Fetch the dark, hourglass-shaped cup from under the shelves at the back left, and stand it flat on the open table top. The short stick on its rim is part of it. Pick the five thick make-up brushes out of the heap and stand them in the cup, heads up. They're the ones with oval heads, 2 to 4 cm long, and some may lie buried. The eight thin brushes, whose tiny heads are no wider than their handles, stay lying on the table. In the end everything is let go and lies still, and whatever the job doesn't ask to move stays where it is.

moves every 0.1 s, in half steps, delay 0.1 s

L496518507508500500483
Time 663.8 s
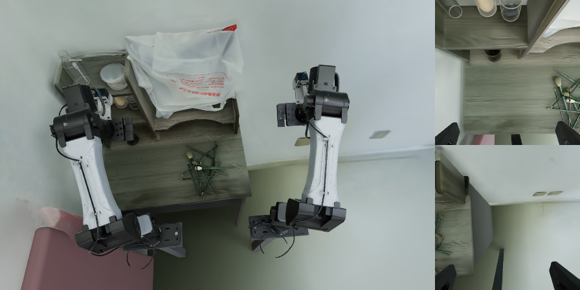C562 R557670360496588547600501505095 L418670348494588546599501510095

L490536516514500502483
L486546521520500501491
L484536529530500504500
L482528537536502505500
L483526541538504506500
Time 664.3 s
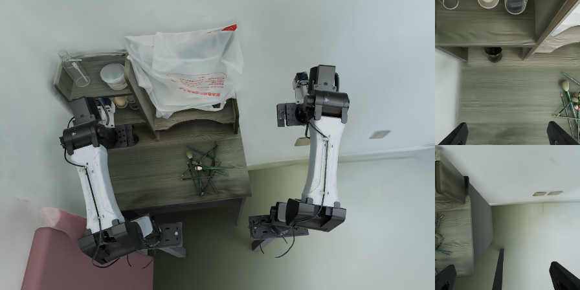C562 R557670360496588547600501505095 L416681349494586550599501512078

L482524545538504506500
L482524545538504504500
L482524545536504505500
L482520543538504506500
L484516543538504506500
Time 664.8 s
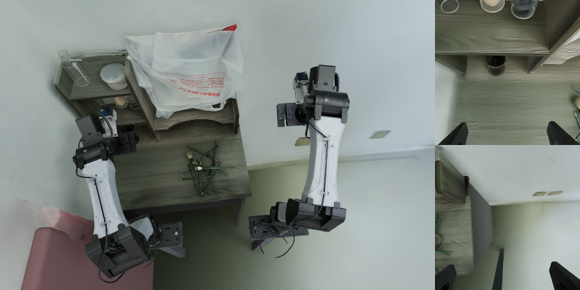C562 R557670360496588547600501505095 L413693353492578562599500512078

L483514541538504506500
L483512541538504506500
L483512541538504506500
L483510539535504507500
L486504538535502507500
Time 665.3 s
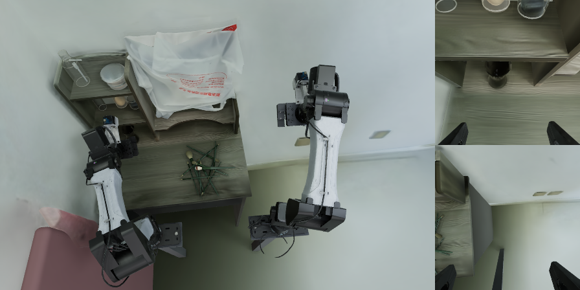C562 R557670360496588547600501505095 L410704357492569572599499512078

L484502537535502507500
L484504537534502505500
L483508535532502504500
L484510535530502504500
L485508533530502504500
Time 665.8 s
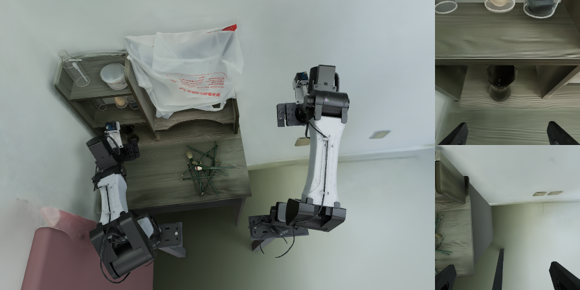C562 R557670360497588547600501505095 L408711362490558581599500512078

L485502531530502504500
L486500529530502504500
L486498527528502503500
L490488522524502504500
L490486520522502504500
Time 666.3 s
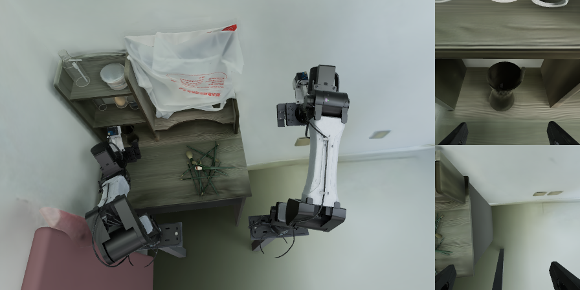C562 R557670360497588547600501505095 L406718365490550586599500512078

L493486519522502504500
L492498516518502501500
L495498511515500500500
L495494511514500502500
L494492513516502502500
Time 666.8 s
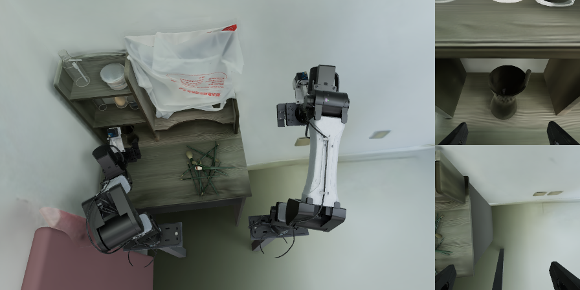C562 R557670360497588547600501505095 L405720367489543589599500512078

L494500513514502502500
L495504511513502499500
L496494507512502501500
L497486505512500501500
L499484504510500501500
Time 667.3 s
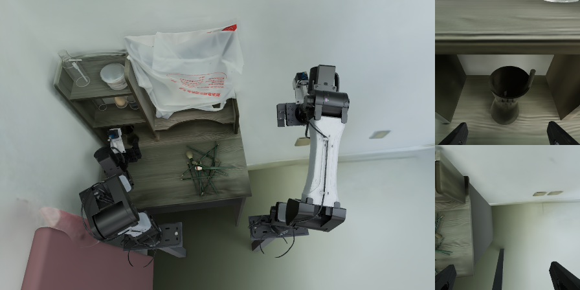C562 R557670360497588547600501505095 L404722369489540591599500512078

L499488502506502500500
L499492502
L500494500
L499494502
L501496502
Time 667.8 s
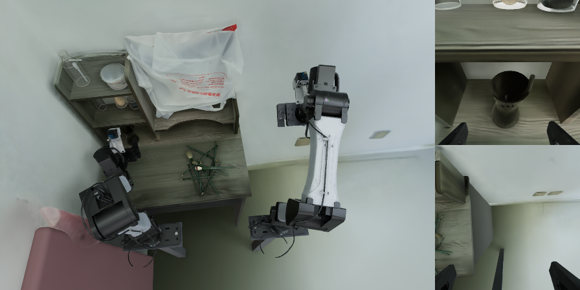C562 R557670360497588547600501505095 L404720369489537592599500511078

hold
hold
hold
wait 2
L501508513
L502514525
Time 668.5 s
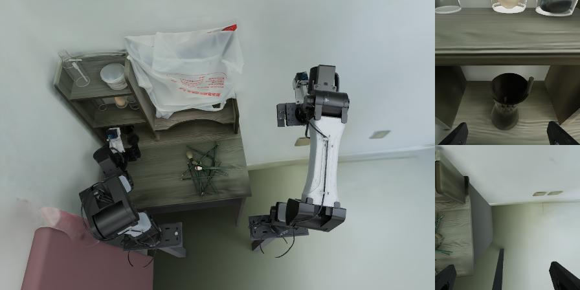C562 R557670360497588547600501505094 L404720369490536593599500511078

L501516535
L498504545
L491486551507496506500
L489480551509496506500
L486480544507494506500
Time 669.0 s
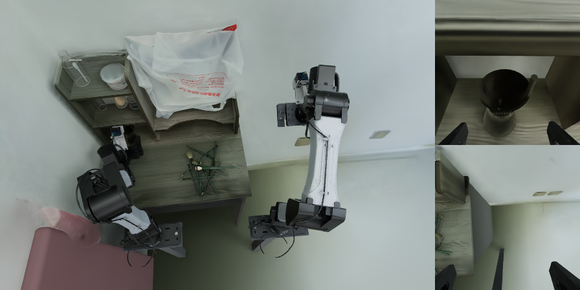C562 R557670360497588547600501505094 L405725375492539592600498510078

L488486536505496505500
L490488530503496503500
L492490529
L492490529
L495492528
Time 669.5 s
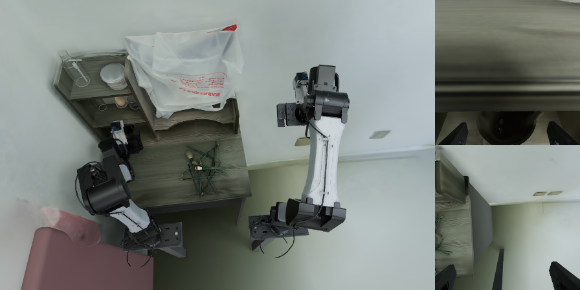C562 R557670360497588547600501505094 L404725380491538592599498510078

L493492525
L493490517
L493490513
L493488511
L495490511
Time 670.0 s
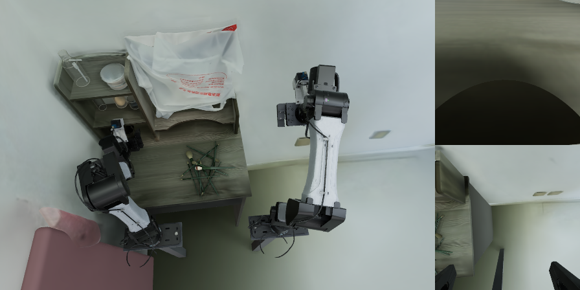C562 R557670360497588547600501505094 L403725382491538592599498510078

L493488511
L493490511
L493490511
L496492507
L499498504
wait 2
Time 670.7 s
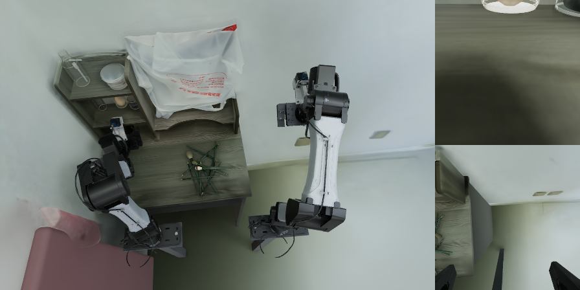C562 R557670360497588547600501505094 L402723383490536593599499511078

hold
hold
L500502500500500500494
L502502501500500500494
L502500501500500500488
L500498500500500500488
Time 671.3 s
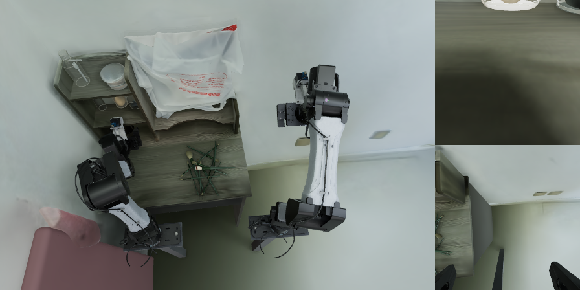C562 R557670360497588547600501505094 L403724384490537592599500511071

L500498500500500500488
L498498499500500500488
L498498499500500500488
L500498500500500500488
L500498500500500500494
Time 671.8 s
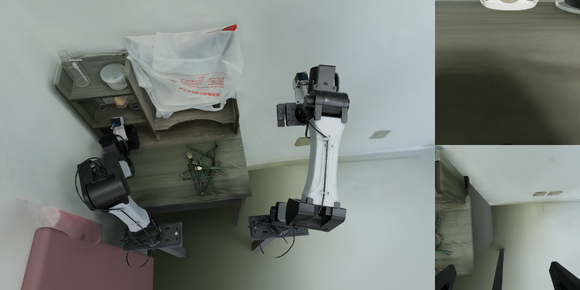C562 R557670360497588547600501505094 L403724384490537592599500511054

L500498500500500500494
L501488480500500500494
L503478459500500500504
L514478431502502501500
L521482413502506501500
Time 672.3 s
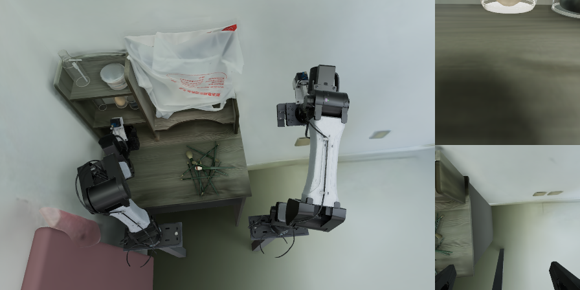C562 R557670360497588547600501505094 L403722381489537592599499512054

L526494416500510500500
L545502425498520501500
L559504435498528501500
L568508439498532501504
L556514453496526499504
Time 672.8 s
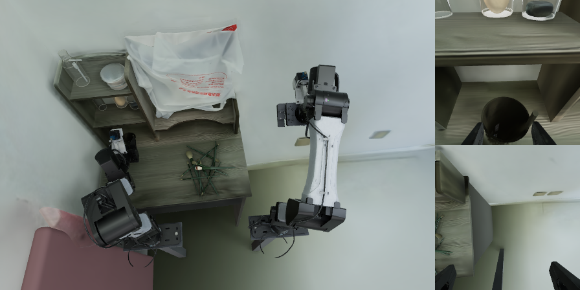C562 R557670360497588547600501505094 L408718367494535594600500506048

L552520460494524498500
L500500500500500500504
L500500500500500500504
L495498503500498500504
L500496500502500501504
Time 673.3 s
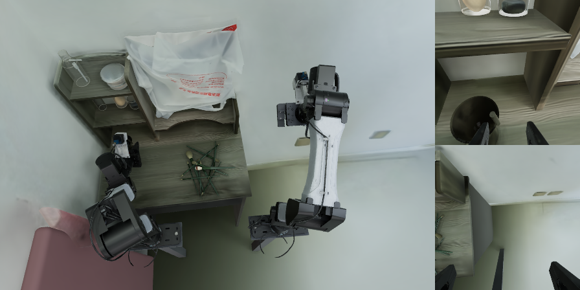C562 R557670360497588547600501505094 L412718364500535594600501500037

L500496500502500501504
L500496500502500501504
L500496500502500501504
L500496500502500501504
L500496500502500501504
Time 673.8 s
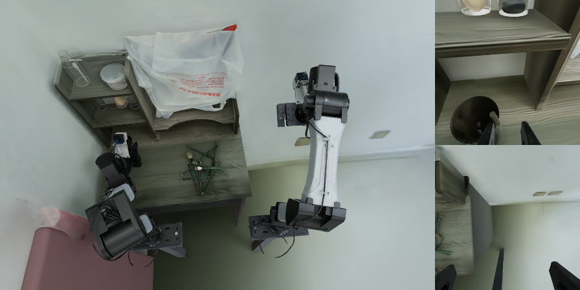C562 R557670360497588547600501505094 L412718364500535594600501500027

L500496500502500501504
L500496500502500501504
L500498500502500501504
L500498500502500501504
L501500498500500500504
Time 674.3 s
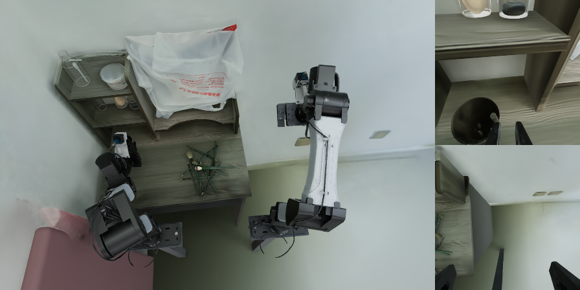C562 R557670360497588547600501505094 L412718364500534594600501500016

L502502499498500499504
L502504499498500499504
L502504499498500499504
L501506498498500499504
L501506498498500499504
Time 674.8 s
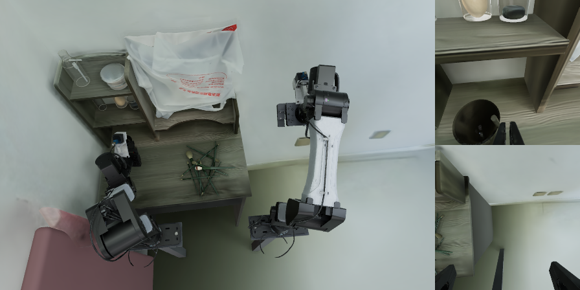C562 R557670360497588547600501505094 L412717364500533594600501500005

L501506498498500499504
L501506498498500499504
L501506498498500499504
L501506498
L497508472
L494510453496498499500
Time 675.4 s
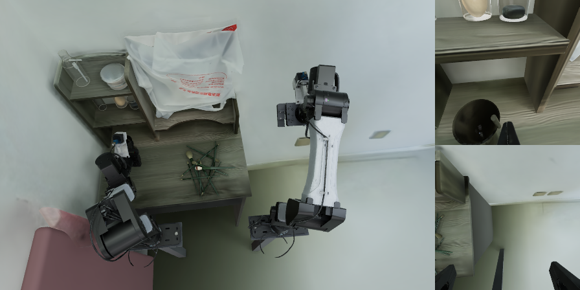C562 R557670360497588547600501505094 L412717364500534594600501500000

L493510442
L490512458496500499500
L489524472494500498500
L489530480493498496500
L492528483493498496500
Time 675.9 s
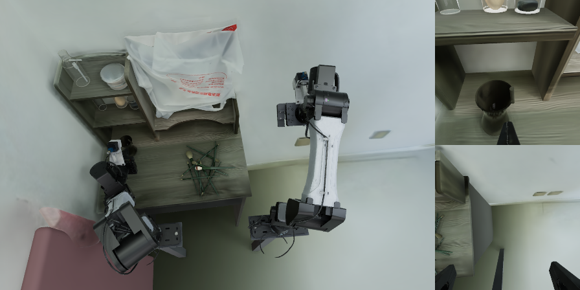C562 R557670360497588547600501505094 L408718356494535594600501506000

L491520485
L493516488496500499500
L492518490
L494518490496500499500
L492518490
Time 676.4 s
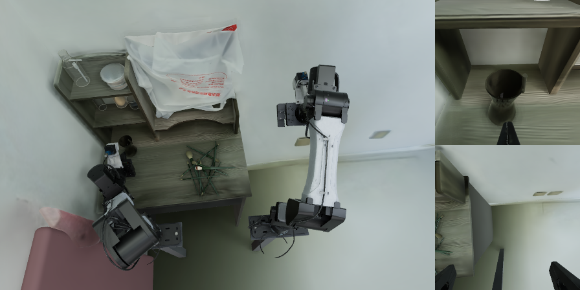C562 R557670360497588547600501505094 L405721354492537592600500509000

L498512493
L501506496
L505502497
L504500499
L504500499
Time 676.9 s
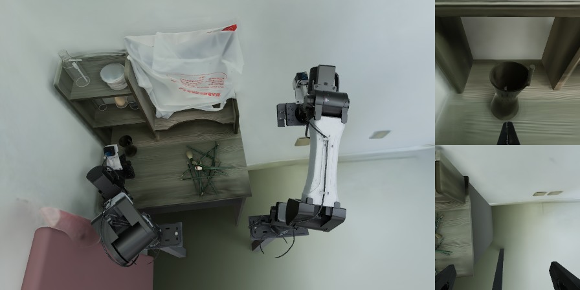C562 R557670360497588547600501505094 L404723353491539592599499510000

hold
hold
hold
hold
hold
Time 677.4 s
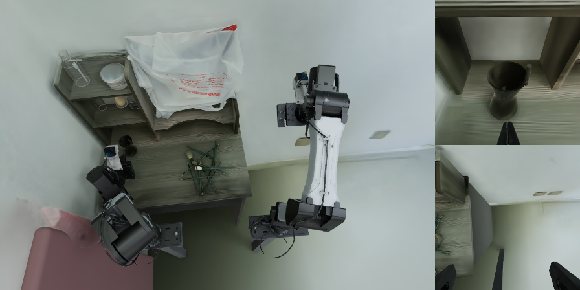C562 R557670360497588547600501505094 L404723353492538592600500509000

L498504508498500499540
L497506518498500499540
L497508526498500499540
L494502531499498502533
L488492538503496505524
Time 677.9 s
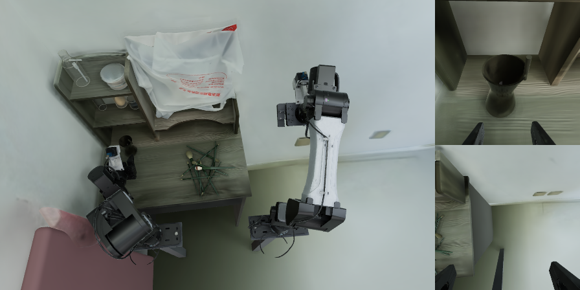C562 R557670360497588547600501505094 L405727354494541591600498507055

L481488540505496505509
L480490544505494505500
L481494549505494503500
L484494552507494504500
L483492549507494504500
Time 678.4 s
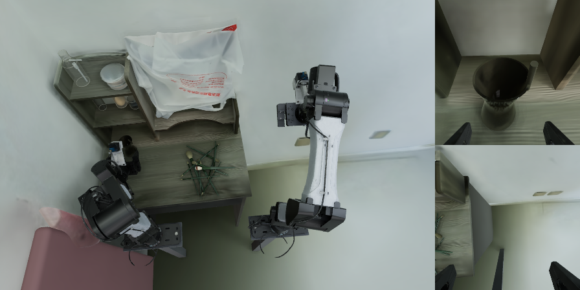C562 R557670360497588547600501505094 L405730360495542590600498506071

L482488543507494504500
L481484539507494504500
L484486535507494504500
L487490532505494503500
L490494530504494501500
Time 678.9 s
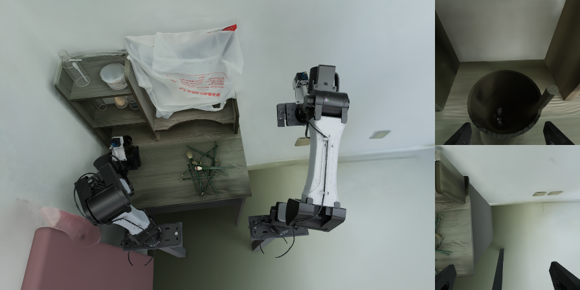C562 R557670360497588547600501505094 L404731365495541591600500506071

L488492530504494501500
L488492530504494501500
L488492524504494501500
L489490518
L490490514
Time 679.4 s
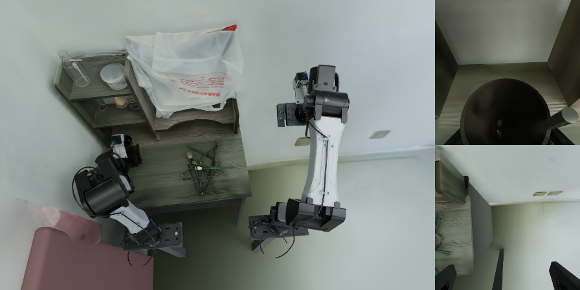C562 R557670360497588547600501505094 L403732368494541591600500507071

L491490512
L491490512
L493492513
L493492511
L497496505
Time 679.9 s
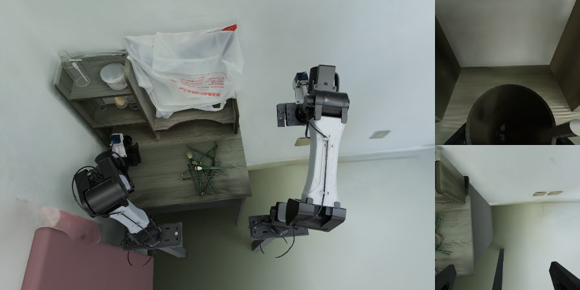C562 R557670360497588547600501505094 L403731369493539592600500508071

hold
hold
hold
hold
L502500501500502500494
L502500501500502500494
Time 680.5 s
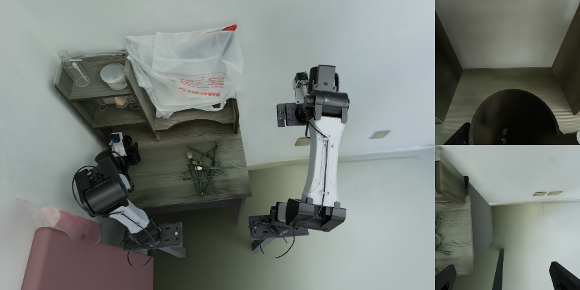C562 R557670360497588547600501505094 L402730370492539592600500509070

L502500501500502500488
L502500501500502500488
L502500501500502500488
L502500501500502500488
L500502500500502500488
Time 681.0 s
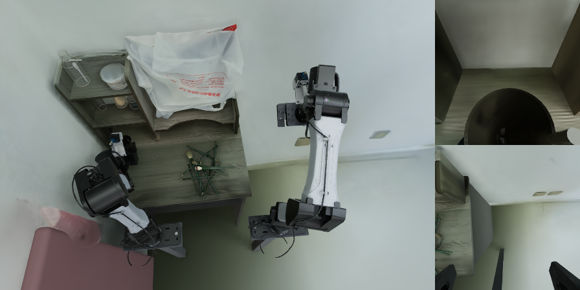C562 R557670360497588547600501505094 L402730370492539592600500509051

L500502500498500499488
L500502500498500499488
L502502499498500499494
L501502498500500500494
L516488488500512500494
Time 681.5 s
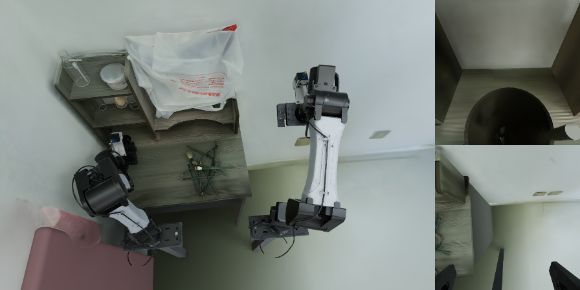C562 R557670360497588547600501505094 L402730370492539592600500509045

L531472477500522500504
L555474463498538499500
L566478453499548502500
L574500447498552499500
L576516448495550497500
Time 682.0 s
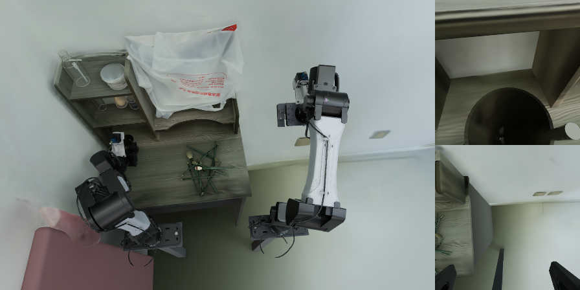C562 R557670360497588547600501505094 L408725366506538592600502492045

L569516452497544497500
L550506466501532498500
L543502470502526501500
L536500472502524501500
L534498474502522501500
